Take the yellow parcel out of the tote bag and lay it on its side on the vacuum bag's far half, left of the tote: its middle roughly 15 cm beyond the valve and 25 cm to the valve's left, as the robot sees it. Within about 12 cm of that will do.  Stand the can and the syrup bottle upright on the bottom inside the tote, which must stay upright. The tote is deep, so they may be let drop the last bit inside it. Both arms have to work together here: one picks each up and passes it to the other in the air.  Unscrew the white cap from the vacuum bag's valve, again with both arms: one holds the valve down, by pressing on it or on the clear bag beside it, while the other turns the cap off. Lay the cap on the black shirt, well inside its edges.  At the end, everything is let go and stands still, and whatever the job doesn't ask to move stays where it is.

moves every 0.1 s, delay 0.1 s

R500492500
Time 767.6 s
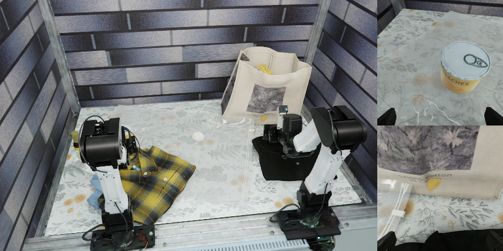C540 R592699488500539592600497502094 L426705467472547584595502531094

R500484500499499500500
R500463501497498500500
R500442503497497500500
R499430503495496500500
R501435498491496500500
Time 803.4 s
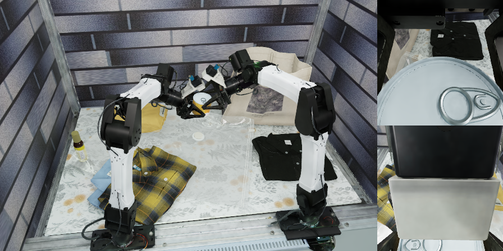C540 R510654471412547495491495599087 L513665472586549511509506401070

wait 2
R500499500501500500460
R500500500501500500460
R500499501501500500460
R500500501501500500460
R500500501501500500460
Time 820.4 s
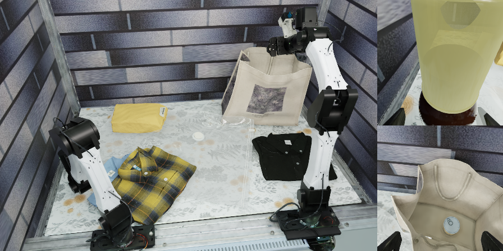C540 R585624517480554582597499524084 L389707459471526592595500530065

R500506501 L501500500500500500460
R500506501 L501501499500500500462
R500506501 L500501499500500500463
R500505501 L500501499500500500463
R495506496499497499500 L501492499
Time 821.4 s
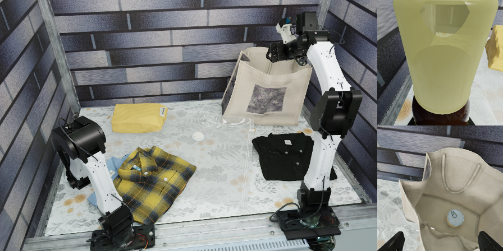C540 R582627510475557578595499532077 L391699459474526593596499528038

R464500478504481498500 L526463501499513502490
R464504477502481497500 L533468499498515502490
R464505477502481497493 L536465500499517503490
R464504476502481497493 L539463501499519504490
R465506474502481497500 L541462501500519505490
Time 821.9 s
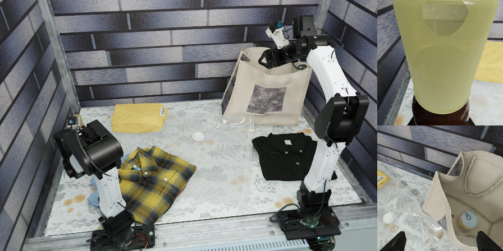C540 R571627500460556573586495551072 L399686459486526595599501515038

R473504482501486498500 L531471500500515504490
R475506482501486498500 L532472500500515504490
R475508482500485498500 L533471499500515503490
R471512477500482498500 L539463499501517504490
R476509482500486499500 L531465499502514505490
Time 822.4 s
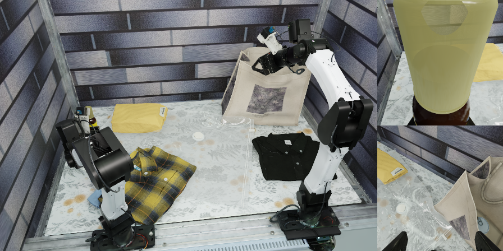C540 R563628491449556566575491565071 L410677460501529596600502498038

R477510482500485498500 L532466498502515505490
R476511482500484498500 L535470497501516504490
R474514480499482497500 L540469497501518504490
R472517476499479497500 L546469496502521505490
R471518473499478497500 L549473496503522506490
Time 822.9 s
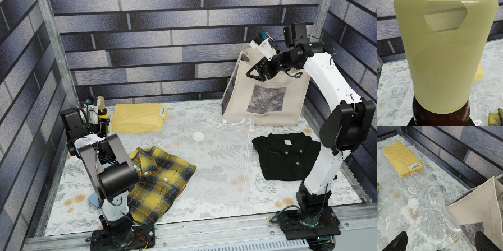C540 R556630485440556557562488578071 L422668461517530594598505481038

R475517476499480497500 L543480495502520505490
R474516474499480497500 L544483494502520504490
R474516473499478497500 L545483494503521505490
R476516475498481497500 L541482494504519505490
R475517474498480497500 L543482494504521505490
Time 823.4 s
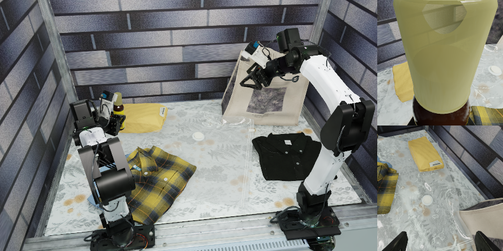C540 R548634477430558543542484589071 L438665462537532587591508459038

R474520472498479497500 L545482493504521504490
R477520475497481497500 L540483494504519504490
R476521474497480497500 L542486494503521503490
R475520473497479497500 L543488494502521503490
R477520476496481497500 L538488495502519503490
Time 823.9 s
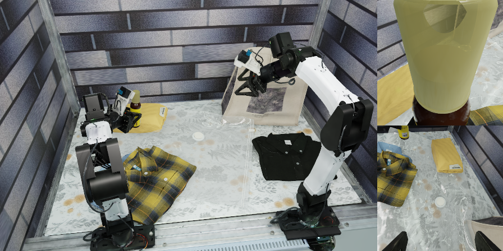C540 R541637468425559528521481596071 L453662462554534577579512440038

R479522478495482497500 L542487493502521503490
R481523481495483496500 L542486493502521503490
R483521484495486497500 L537487493502519502490
R486517488495489498500 L541488491502520501490
R490513491495493499500 L542489491502521501490
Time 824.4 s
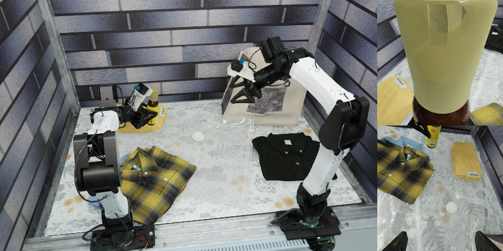C540 R535641461423562515502479598071 L469661463568537563563514423038

R492512494494495499500 L538489492502519501490
R492512495494496499500 L541489491502520501490
R492512495494496499500 L542489490502520501490
R492511496494497499500 L542489491502520501490
R492511496494497499500 L544489490502520500490
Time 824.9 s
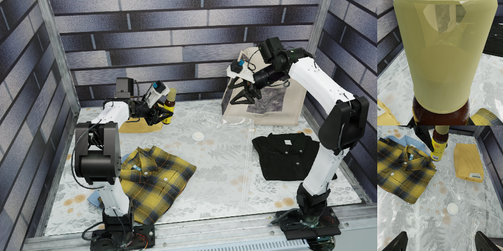C540 R534641460423562514500478598071 L485661464579541546544516411038

R493511496493497499500 L544490490501520500490
R493511496493497499500 L543490490501520500490
R493511497494497499500 L540490490501519500490
R493510497494497499500 L533490489500516499490
R493509497495497500500 L527490489500514499490
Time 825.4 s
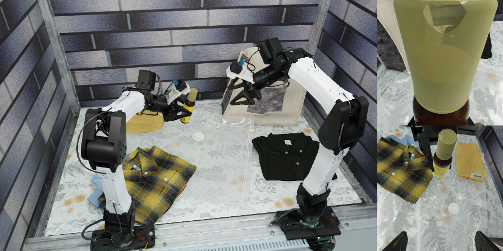C540 R534642460423562513499479598071 L502661464585544528523517404037

R493509497494497500500 L522489489500513498490
R493509497495497500500 L518489490500511498490
R493509497495497500500 L514489489500510498490
R493509497495498499500 L512490489500509497490
R493509497494498499500 L511489489500508497490
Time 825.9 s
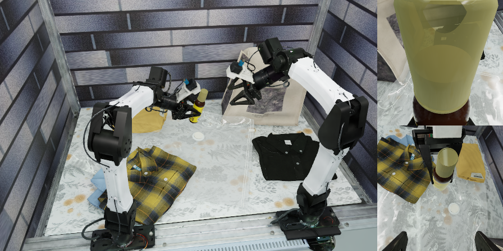C540 R534642460423562513499479598071 L510661464587546520513517402037

R493509497494498499500 L511489489499508497490
R493509498495498499500 L512488490499508497490
R493509498495498499500 L512488490500508497490
R493509498495498499500 L509489490500508497490
R494509498495498499500 L505490490499506496490
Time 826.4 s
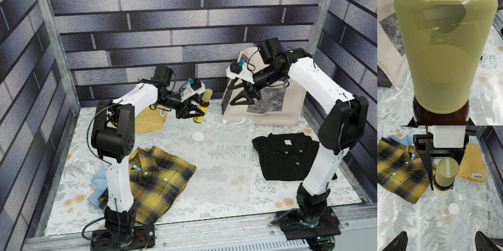C540 R534642460423562512499479598071 L513661464587547515508517402037

R493509498495498499500 L503489490499505496490
R495508498495498500500 L502489490499505496490
R496506498496498500500 L502489490499505496490
R496506498496498500500 L502488490500505496490
R496506498496499500500 L502488490500505496490
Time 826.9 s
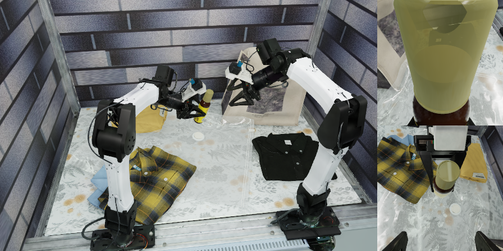C540 R534642460423563511498480598071 L514661464587547514507517402037

R496506498496499500500 L502488490500505496490
R496506498496499500500 L502488490500505496490
R496506498496498500500 L502488491500505496490
R496506498496498500500 L502488491500505496490
R496506498496498500500 L502488491499504496490
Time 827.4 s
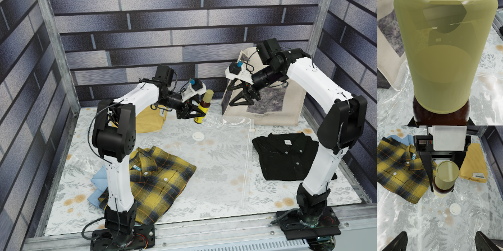C540 R533642460423563511498480598071 L514661464587548514507517402037

R496506498496499500500 L502488491499504496490
R496506498496499500500 L502487491499504495490
R497505498496499500500 L502487491499504496490
R497504498497499500500 L502488491500504496490
R497504498497499500500 L502487491500504496490
R497504498497499500500 L502488491500504496490
R497504498497499500500 L502487491500504496490
R497504498497499500500 L502488491499504496490
R497504498497499500500 L502488491499504496490
R498502499 L502487491500504496490
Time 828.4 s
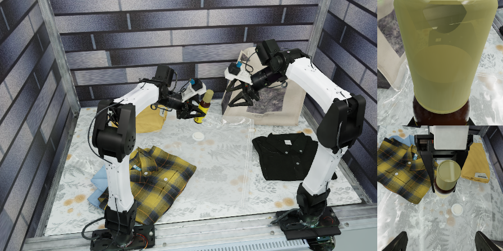C540 R533644460423563509497482598071 L514661464587548514507517402037

L502488491500504496490
L502487491500504496490
L502488491499504496490
L502488491499504496490
R492496500500500500492 L502488491499504496490
R484493500500500500492 L502488491500504496490
R474491500500501500491 L502487491500504496490
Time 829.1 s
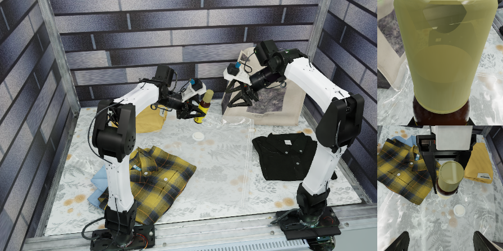C540 R531644459423563507495484599065 L514661464587548514507517402037

R473491502500502499495 L502488492500504496490
R476492505501504499500 L502488492500504496490
R483494509502505498500 L502489493500504496490
R487496510502505498500 L501489493500503497490
R489497510502505498500 L501490493500503497490
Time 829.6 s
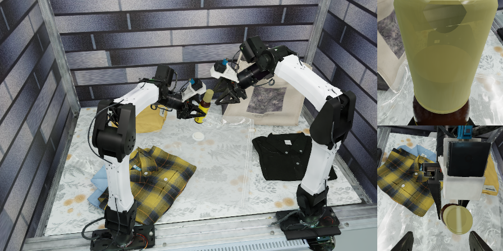C540 R520640457422562503492485599059 L514661463588547513506516402037

R490498509502505499500 L501490493500503497490
R492498508502505499500 L501490494500503497490
R492497509503505499500 L501490494500503497490
R494497510503504499500 L501490494500503497490
R494498510503504499500 L501491494500503497490
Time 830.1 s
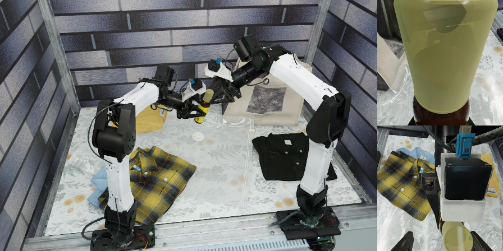C540 R516640456422563504493486599059 L514661463588547513506516401037

R494498509503504499500 L501491494500503497490
R494499508503504499500 L501492495500502497490
R496498508503504499500 L500493495501502498490
R499498509504504499500 L500493495
R500498510504504500500 L500493495
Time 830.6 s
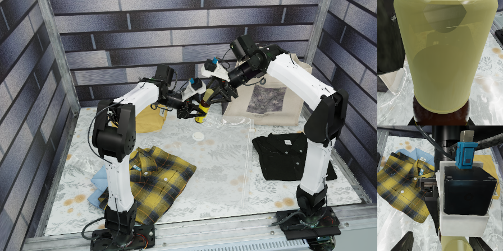C540 R514640456423563504493486599059 L514660463588546512505516401037

R500499510504503500500 L500493496
R500499509503503500500 L500493495
R501499508503503499500 L500493495
R501500508503503499500 L500493496
R501500508503503499500 L500493496
R501500508503503499500 L500493495
R501500508503503499500 L500493496
R501500508503503499500 L500493495
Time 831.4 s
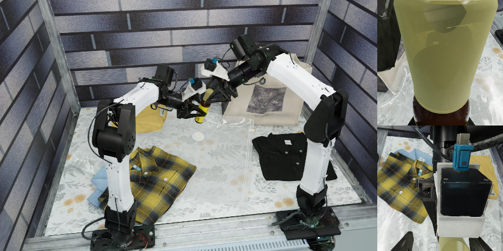C540 R514639457423563504494486599059 L514660463588546512505516401037

R501499507502503499500 L500493496
R500499506 L500493496
R500499504 L500493495
R500499503 L500493495
R500499502 L500493496
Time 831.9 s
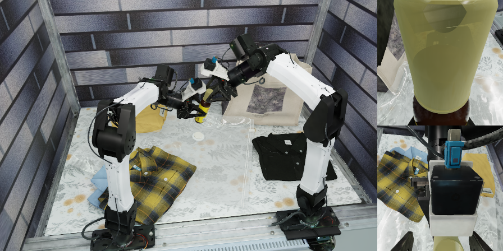C540 R514639458423564507496484599059 L514660463588546512505516401037

R500499502 L500493495
L500493496
L500493496
L500493495
L500493495
L500493496
L500493496
L500493495
L500493495
L500493496
L500493495
L500493495
L500493495
L500493495
L500493496
L500493496
L500494496
L500494497
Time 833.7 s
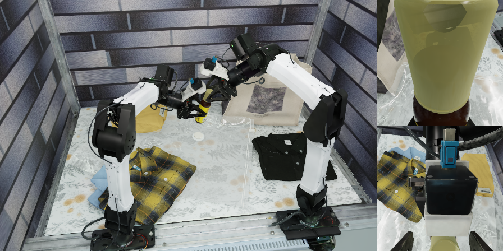C540 R514639459423564508496484599059 L515660462588545511504516401037

L500494497
L500494497
L500494497
R500500500501500500460 L500494497
R500500500500500500460 L500494497
R500500500500500500461 L499494497
R501500498500499500475 L499495498
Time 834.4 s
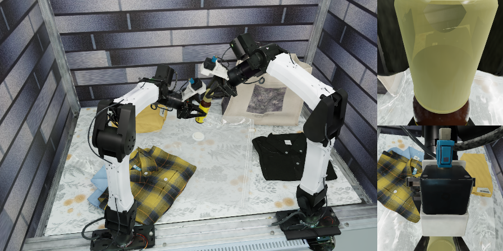C540 R514639459423564508497483599026 L515660462589545511504516401037

R500500498500499500475 L499495498
R500500498500499500475 L500495498
L499495498500500499530
L499495498500500499530
L499495498500500499526
R500498498 L499498500
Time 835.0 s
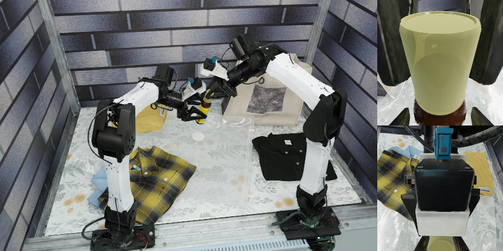C540 R514640459424564508497484599026 L515658461589544510503516401065

R500497498 L498501501
R500496499 L498503501
R505495498 L491504501
R510492498 L484504501
R517487499501501502490 L471503499
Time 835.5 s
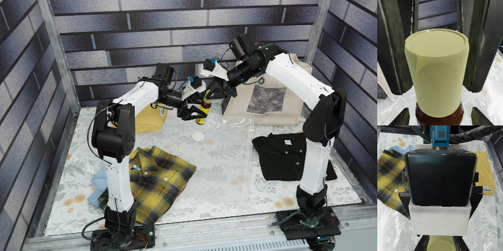C540 R514640459424565508497484599026 L515657461590542509502517401066

R524481501501503503490 L458502500499498502500
R523478500502502504490 L461502498499499502500
R524467504504507507490 L465505496499498505492
R524459508505511510490 L469508493499497508492
R519461506505509510490 L476508493498497507500
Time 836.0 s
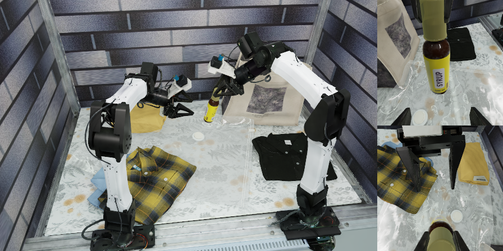C540 R522639463426566512504486599026 L502656462590543512504519402060

R519459512505513511490 L485514497500492512492
R518458518505516511490 L494522501501488516492
R515463516505515510490 L496524502500488516500
R518459520507518510490 L499529507500486518491
R521456522507520510490 L498533512501483520492
